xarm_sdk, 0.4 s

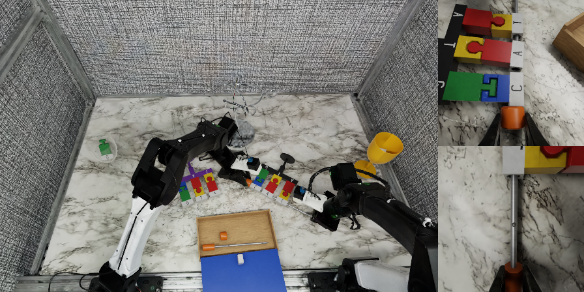R 195 -259 19, 13 22 -97, 85 -52 -1, 17. L 328 -51 22, -36 -62 -70, -86 50 0, 23. Camera -92 49 844, 57 -1 -82, -2 -100 0
right.set_servo_cartesian([194.8, -259.2, 19.4, -179.4, -14.9, 58.5])
right.set_gripper_position(157)
left.set_servo_cartesian([327.6, -51.2, 21.8, 179.9, -45.7, -120.2])
left.set_gripper_position(209)

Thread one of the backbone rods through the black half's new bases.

right.set_servo_cartesian([211.4, -240.1, 22.2, -179.8, -16.4, 58.1])
right.set_gripper_position(0)
left.set_gripper_position(0)
